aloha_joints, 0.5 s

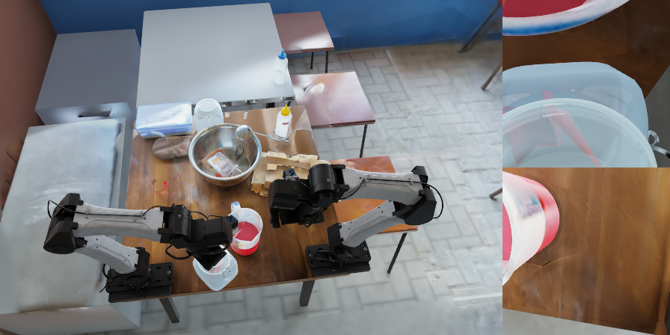R joints 83 59 67 -86 9 78, 46 -142 214, 18 19 -96, 8 -98 -18, 93. L joints -93 68 52 -59 -2 -40, -7 72 129, 2 -27 -96, -81 -57 14, 0. Camera -376 18 1111, 56 -7 -83, -12 -99 0
[-1.631, 1.180, 0.901, -1.021, -0.041, -0.696, 0.00, 1.457, 1.036, 1.178, -1.495, 0.160, 1.369, 0.98]

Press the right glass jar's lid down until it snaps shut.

[-1.629, 1.197, 0.864, -1.005, -0.066, -0.706, 0.00, 1.457, 1.036, 1.178, -1.495, 0.160, 1.369, 0.99]
